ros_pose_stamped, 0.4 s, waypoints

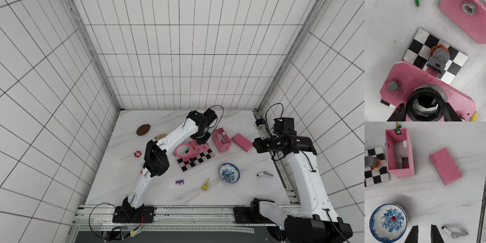R 268 -305 249, 52 12 -85, 20 -98 -1, 16. L 354 -42 153, 21 -12 -97, -54 -84 -1, 43. Camera -119 57 882, 64 1 -76, 0 -100 0
right_pose: {position: {x: 0.2680, y: -0.3051, z: 0.2494}, orientation: {x: -0.956, y: -0.097, z: -0.276, w: 0.032}}
right_gripper: {position: 0.0165}
left_pose: {position: {x: 0.3541, y: -0.0421, z: 0.1534}, orientation: {x: 0.953, y: -0.278, z: 0.116, w: 0.029}}
left_gripper: {position: 0.0426}

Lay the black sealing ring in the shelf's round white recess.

right_pose: {position: {x: 0.2677, y: -0.3050, z: 0.2493}, orientation: {x: -0.956, y: -0.097, z: -0.276, w: 0.033}}
right_gripper: {position: 0.0156}
left_pose: {position: {x: 0.3525, y: -0.0458, z: 0.1560}, orientation: {x: 0.951, y: -0.279, z: 0.127, w: 0.041}}
left_gripper: {position: 0.0000}
